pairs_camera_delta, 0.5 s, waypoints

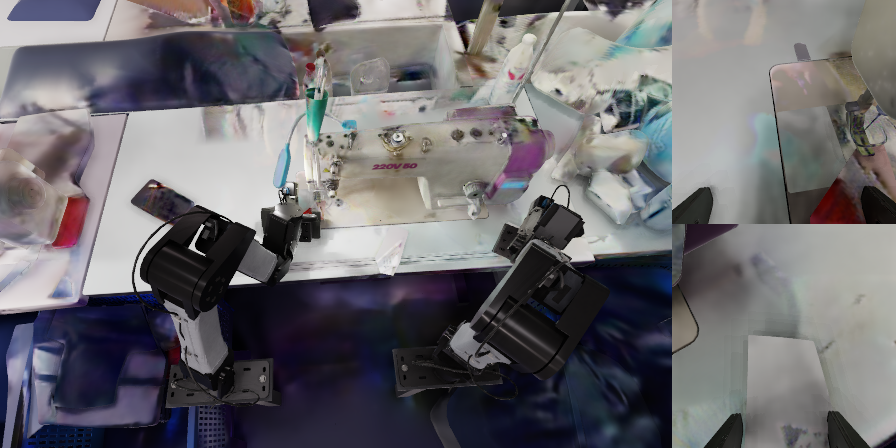R 413 43 868, 25 -9 96, 90 39 -20, 51. L -100 -32 938, 9 -50 86, 100 6 -6, 92. Camera 828, -2 -46 -89

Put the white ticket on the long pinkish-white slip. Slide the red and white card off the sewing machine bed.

R: position x=+9 y=-21 z=-16 rotation rx=+3.2 ry=+2.6 rz=-1.5 grip=-2 | L: position x=-2 y=+5 z=+3 rotation rx=-1.6 ry=-0.6 rz=-0.2
